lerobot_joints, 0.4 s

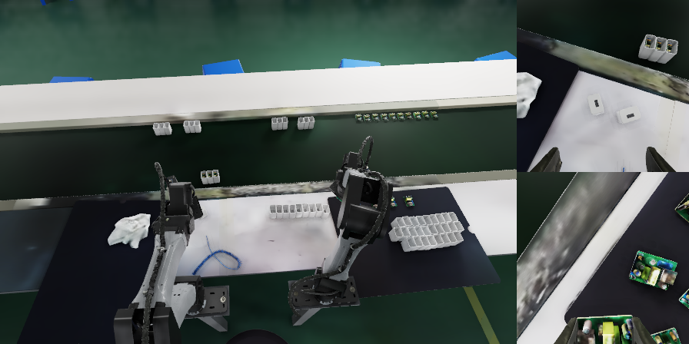R joints -20 104 55 -23 9 31, 335 -350 60, 25 -25 -94, -79 -61 -4, 42. L joints -2 55 34 -30 -14 -16, 269 232 178, 62 22 -75, 33 -94 -1, 66. Camera -157 8 984, 56 -3 -83, -7 -100 -1
{"right_j1.pos": -20.2, "right_j2.pos": 103.7, "right_j3.pos": 55.0, "right_j4.pos": -22.6, "right_j5.pos": 8.6, "right_j6.pos": 30.8, "right_grip.pos": 45, "left_j1.pos": -1.8, "left_j2.pos": 55.1, "left_j3.pos": 34.4, "left_j4.pos": -30.3, "left_j5.pos": -14.0, "left_j6.pos": -16.1, "left_grip.pos": 71}

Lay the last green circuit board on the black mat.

{"right_j1.pos": -21.1, "right_j2.pos": 104.5, "right_j3.pos": 53.0, "right_j4.pos": -20.7, "right_j5.pos": 9.9, "right_j6.pos": 32.9, "right_grip.pos": 0, "left_j1.pos": -1.8, "left_j2.pos": 55.1, "left_j3.pos": 34.4, "left_j4.pos": -30.3, "left_j5.pos": -14.0, "left_j6.pos": -16.1, "left_grip.pos": 72}
